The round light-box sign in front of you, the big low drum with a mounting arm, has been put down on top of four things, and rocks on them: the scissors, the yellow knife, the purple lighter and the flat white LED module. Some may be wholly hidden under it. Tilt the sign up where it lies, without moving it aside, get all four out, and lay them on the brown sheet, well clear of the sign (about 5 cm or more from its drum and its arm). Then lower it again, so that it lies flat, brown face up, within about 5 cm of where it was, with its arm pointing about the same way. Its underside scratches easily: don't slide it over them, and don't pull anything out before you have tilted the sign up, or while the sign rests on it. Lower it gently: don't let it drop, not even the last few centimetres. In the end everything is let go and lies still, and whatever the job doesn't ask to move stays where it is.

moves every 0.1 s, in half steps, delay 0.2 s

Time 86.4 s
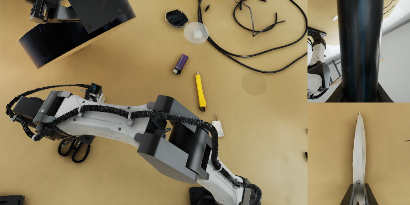C566 R476675306514595529593497464016 L488583329589545505518455587040

R578446527504478506490 L506506502
R566462530503476508490 L506506502
R556466532505474512490 L506506502
R552462535505472514490 L506506502
R550460535507472516490 L506506504
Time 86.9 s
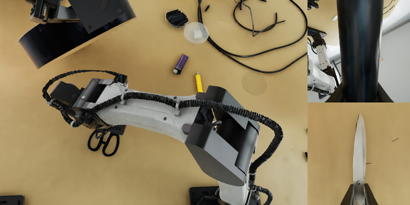C566 R496669310516595528596492473016 L488583329589545505518455587040

R550460537507472516490 L506506504
R550464537507472516490 L506506502
R550466537507472514490 L506506502
R550466537509470515490 L506506502
R550466537509470515490 L506506502
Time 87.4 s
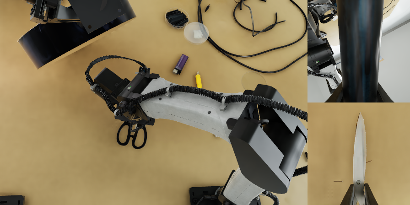C566 R514669317510595528599493486016 L488583329589545505518455587040

R550466539509470515490 L506506502
R547468541509468515490 L506506502
R547470541509468513490 L506506502
R550470539511468513490 L506506502
R549470541511466513490 L506506502
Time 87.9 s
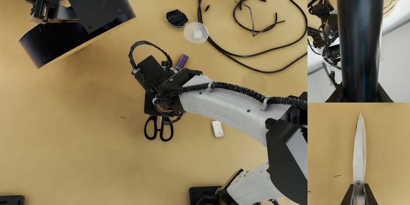C566 R531669322506596527600494499016 L488583329589545505518455587040

R549468541513466513490 L506506504
R549468543513466513490 L506506502
R549468543513466513490 L506506502
R549470545513466511490 L506506502
R551470545515464511490 L506506502
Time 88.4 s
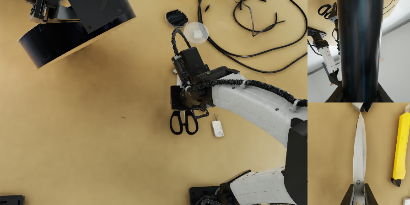C566 R547670327500597525599497511016 L488583329589545505518455587040

R549470545515464511490 L506506502
R551470545515464509490 L506506504
R551472547515464509490 L506506502
R553472552515464509490 L506506502
R554472558516464507490 L506506502
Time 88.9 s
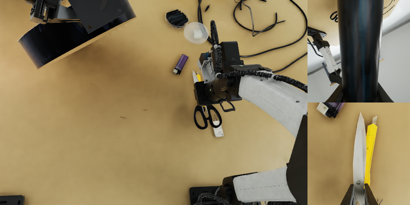C566 R563670332495597524597499524016 L488583329589545505518455587040

R554470564518464507490 L506506502
R548474561518464507490 L506506504
R541480553516468507490 L506506502
R523480544514472507490 L506506502
R510488537514478505490 L506506502
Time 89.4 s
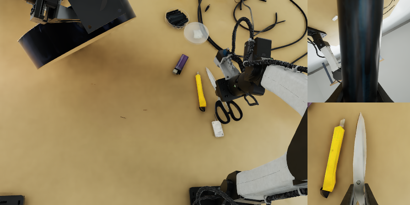C566 R578672338490596524593501537016 L488583329589545505518455587040

R500492534514484505490 L506506502
R498496534514488505490 L506506502
R498492536514492505490 L506506502
R496490534514494505490 L506506502
R494492532514496505490 L506506504
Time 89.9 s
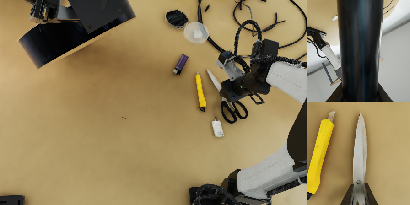C566 R581675339487597522589502545016 L488583329589545505518455587040

R494496530514496505490 L506506502
R494498526512498505490 L506506502
R495500522512498505490 L506506502
R493500518510498505490 L506506502
R493500518510498505490 L506506502
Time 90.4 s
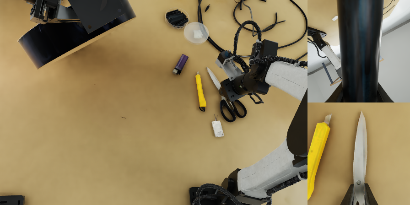C566 R581677341486596525589501546016 L488583329589545505518455587040

R493500518508498503490 L506506502
R493500518508498503490 L506506502
R493500518508498503490 L506506502
R493500518508498503490 L506506502
R493500518508498503490 L506506502
R493500518508500503490 L506506502
R493500518508500503490 L506506502
R497498508504500502490 L506506502
R502494500500500500490 L506506502
R500496500500500500522 L506506502
R500496502500500500522 L506506502
R500496502500500500519 L506506502
R498494502 L506506502
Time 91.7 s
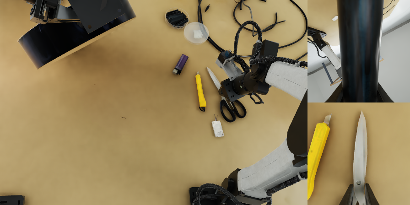C566 R581677341486596524589501546035 L488583329589545506518455587040

R498492502 L506506502
R500492502 L506506502
R495484510506500502500 L510510497498502500490
R493474520510500505500 L515514491500502500490
R495450520510500505500 L526526476506502504490
R497424518510500503500 L538536464509502509490
R503398520512500503505 L549546455513502511490
R509380521512500503505 L553550455515500513490
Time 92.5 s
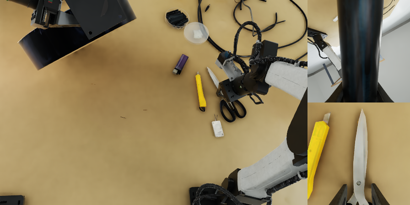C566 R581676340486596523588502547037 L489586325588547506520452585040

R517376517512498503521 L555554455515498511490
R518384507508498505518 L555554457515496511490
R516398499504496506527 L553556459515496511490
R512404495504496506518 L553556461515496509490
R504418496504496506527 L551558463515494509490
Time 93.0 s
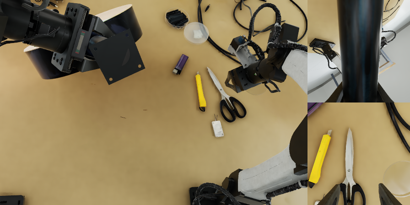C566 R587660344487596527589499545066 L498597312582556511528444578040

R496430496506496506518 L550558465515494509490
R488444497508496507510 L548560469516494507490
R486452499508496507500 L546560469516494507490
R488454503510496505500 L544560471518494505490
R489454507512496505500 L544560473518492505490
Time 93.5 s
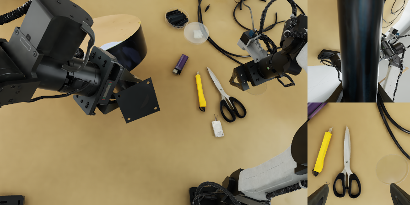C566 R589655343486596524589501546093 L506611302575563518536437569040

R489454509514498505500 L542560477518492503490
R489452511514498503500 L539558481518490503490
R491458511512498503500 L539556483518490501490
R493472508508500503500 L541558485518490501490
R494492502 L541562487518490503490
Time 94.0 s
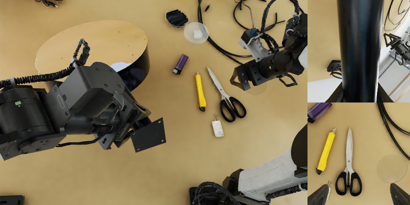C566 R589650343485595528588500547093 L511627293569568525545433559040

R496504498 L541562489520490501490
R498504498 L539562489520490501490
R500504498 L539562491520490499490
R500504500 L538560494520490499490
R500504500 L536562494520492499490
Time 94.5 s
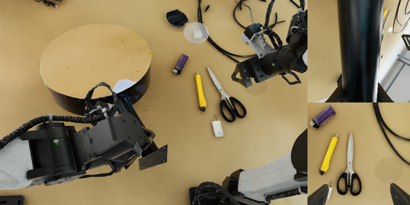C566 R588649344484594529588500547093 L515642287562572533552432551040

R500504500 L534558496520492499490
R502504500 L532554498518492497490
R502504500 L532548500516494495490
R502504500 L528544500516494495490
R500504500 L524524500511496493490
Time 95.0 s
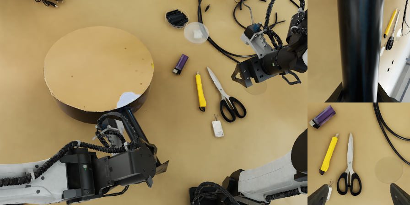C566 R588649344484594529588500547093 L518658284555572543558431542040

L524520500511496493490
R502504500 L522518497508498495490
R502504500 L520518497508498495490
R502504500 L518516497506498494490
L516514495506500496490
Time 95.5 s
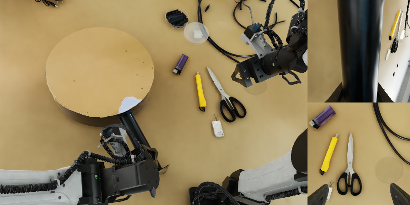C566 R588649344484594529588501547093 L520667284552570549559429538040

R500504498 L516514495506500496490
R500504498 L514512495
R500504498 L512512495
R500504498 L512514495504502498490
R500504498 L512512493
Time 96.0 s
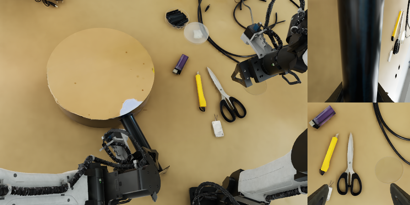C566 R588649344484594529588501547093 L520670284551568552559428536040

R500504498 L512512493
R500504498 L511512493504502500490
R500504498 L511512493
R500504498 L511512493
R500504498 L511512493
L511512493
L511512493
L511512493
L511512493
L511512493
L506506496502502500490
L500502500500500500490
L500502500500500500514
L500502500500500500513
L500502500500500500512
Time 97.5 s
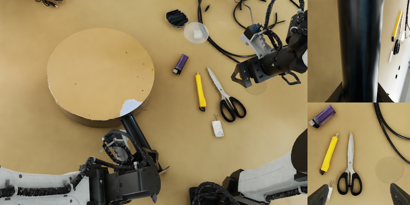C566 R588649344484595528589501547093 L521671284551568553559428536040

L512506477492510499500
L521510461488516497500
L520510463488516497500
L515502459488516497500
L507496456488514497500
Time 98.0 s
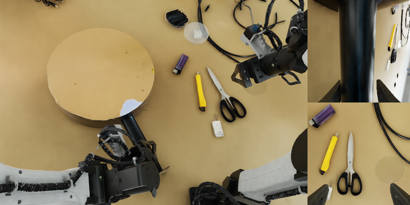C566 R588649344484595528589501546093 L518670289546565560558426536051

L491476451490512497508
L477454446490508495508
L477424448490506493513
L479412455492504493509
L478414468494500498514
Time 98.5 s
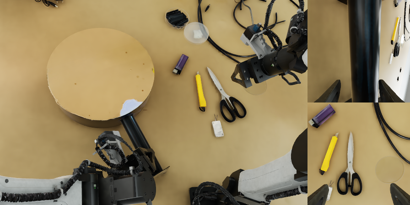C566 R588649344484595528589501546093 L515665281549567556560427534063

L481412477494500500510
L489406483496498498514
L495396486496498496509
L497412486496498496514
L497430490496498498510
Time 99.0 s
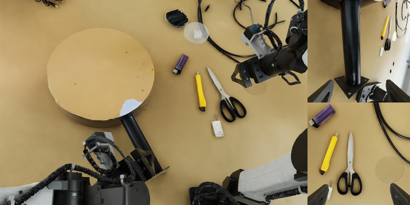C566 R588649344484595528589501546093 L512652277550568554560428534082

L497456492496498498505
L498470494
L504470494498500494500
L508468495499500490500
L510466495499500490500
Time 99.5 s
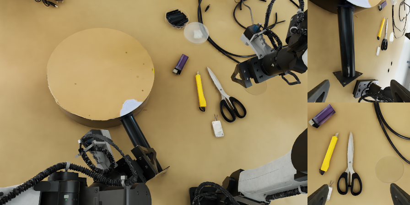C566 R588649344484595528589501546093 L510646276547569554562430535093

L512466495497500490500
L512468497497500490500
L510478497499500492500
L504492496
hold
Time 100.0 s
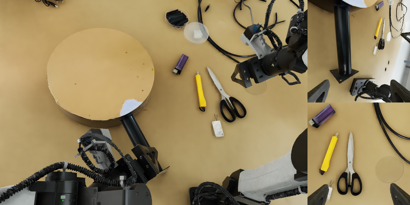C566 R588649344484595528589501546093 L511642276550567554559428535093

hold
hold
hold
hold
hold
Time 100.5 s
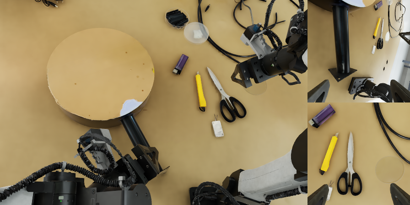C566 R588649344484595528589501546093 L511641276550567554559427536093

hold
hold
hold
hold
hold
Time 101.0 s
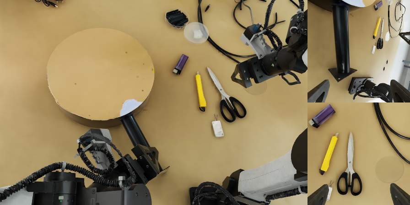C566 R588649344484595528589501546093 L511641276550567554559427536093

hold
hold
hold
hold
hold
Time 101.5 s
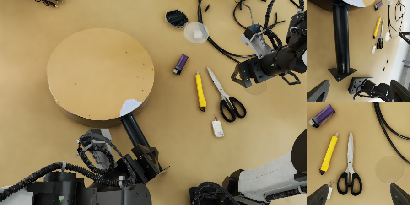C566 R588649344484595528589501546093 L511641276550567554559427536093

done
